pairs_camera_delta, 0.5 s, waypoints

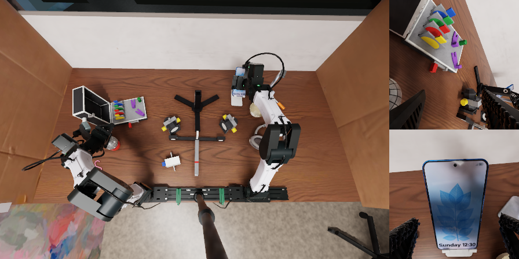R 258 -261 892, 1 -44 90, 100 5 1, 89. L -396 3 788, 27 -57 78, 51 -59 -62, 64. Camera 902, 2 -33 -94

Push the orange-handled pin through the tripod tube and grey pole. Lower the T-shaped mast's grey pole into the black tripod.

R: position x=+77 y=+44 z=-18 rotation rx=-4.0 ry=-5.9 rz=-14.3 grip=+1 | L: position x=+161 y=+24 z=+29 rotation rx=-29.0 ry=-2.6 rz=+17.1 grip=-1
